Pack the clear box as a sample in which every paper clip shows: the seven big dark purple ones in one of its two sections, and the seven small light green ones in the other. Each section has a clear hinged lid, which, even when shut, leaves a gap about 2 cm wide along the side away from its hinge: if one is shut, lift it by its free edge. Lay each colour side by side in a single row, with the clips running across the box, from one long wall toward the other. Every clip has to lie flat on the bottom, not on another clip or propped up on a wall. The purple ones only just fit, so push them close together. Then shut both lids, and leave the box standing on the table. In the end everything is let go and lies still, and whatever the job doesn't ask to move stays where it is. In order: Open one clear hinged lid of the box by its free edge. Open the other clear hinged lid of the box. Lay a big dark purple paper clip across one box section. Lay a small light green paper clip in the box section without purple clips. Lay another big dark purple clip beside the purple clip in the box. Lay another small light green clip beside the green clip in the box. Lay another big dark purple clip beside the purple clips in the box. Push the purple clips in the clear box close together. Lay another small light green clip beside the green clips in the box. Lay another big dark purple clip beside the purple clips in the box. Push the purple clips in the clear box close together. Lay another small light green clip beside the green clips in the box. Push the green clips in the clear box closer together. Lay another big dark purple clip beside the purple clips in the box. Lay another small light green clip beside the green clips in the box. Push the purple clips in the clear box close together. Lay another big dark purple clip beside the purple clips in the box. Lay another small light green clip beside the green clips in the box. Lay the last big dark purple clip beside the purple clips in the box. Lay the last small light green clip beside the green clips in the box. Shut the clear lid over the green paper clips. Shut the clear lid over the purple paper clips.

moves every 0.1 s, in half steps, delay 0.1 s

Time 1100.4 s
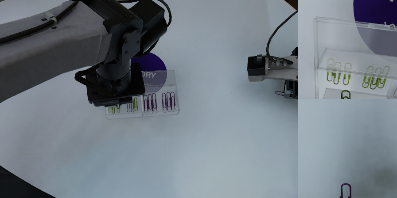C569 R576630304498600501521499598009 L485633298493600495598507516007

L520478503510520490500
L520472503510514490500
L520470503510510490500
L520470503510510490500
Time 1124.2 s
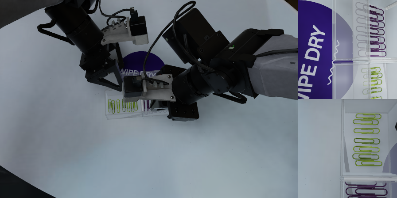C569 R504632296445583497490497599003 L486633314552578466507456410078

R517526495497502489500
R517526495497502489500
R517524495497502489500
R517526495497502489500
R517526495497502489500
R517498495497502489500
R520470495497504489500
R520462495497502489500
R517456498499502490500
R508458500502502496535
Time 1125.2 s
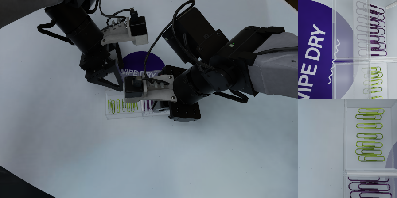C569 R505632295448585495491500600003 L486633314552579466507457410078

R504462504503502500535
R500470506504502502519
R498474507506502503500
R497480508506502503500
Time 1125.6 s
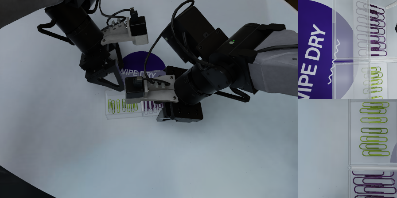C569 R506632295450586494491502600038 L486633314552579466507457410078

R498486507506502503500
R500492506
R500498506
R498502507
R496502510506502503500
R494494511507502504500
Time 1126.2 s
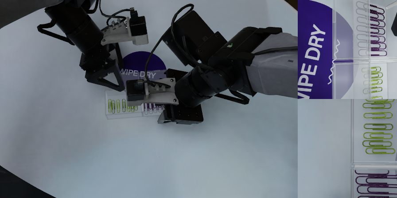C569 R507634294451587493491503600038 L486633314552579466507457410078

R494492511507502504500
R496492510507502504500
R496496510507502504488
R496496510507502504488
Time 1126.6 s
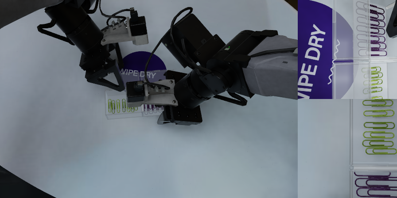C569 R507636294451587493491502600035 L486633314552579466507457410078

R496492510507502504481
R494486511507500504488
R494484511507500504486
R496482510507502504492
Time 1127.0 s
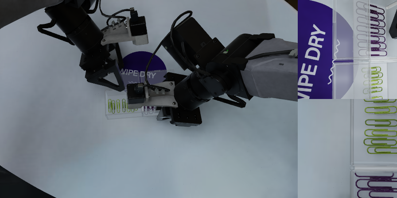C569 R507637294451587493491502600012 L486633314552579466507457410078

R496480510507502504500
R496480510507502504500
R496480510506500503500
R497480508506500503500
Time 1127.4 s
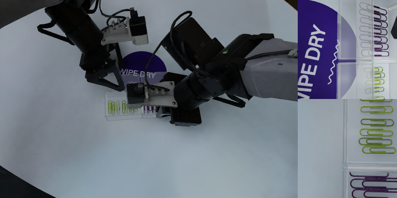C569 R507638294451587494491502600004 L486633314552579466507457410078

R496480507506500503500
R496482507504500504500
R496482507
R496486504
R496490504
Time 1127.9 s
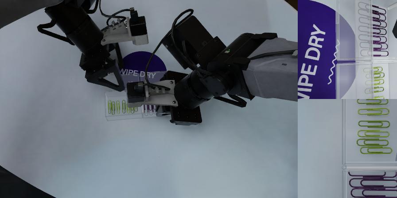C569 R507636295450587495491500600004 L486633314552579466507457410078

R497494503
R497494503
R497496503
R496496501
R497496500
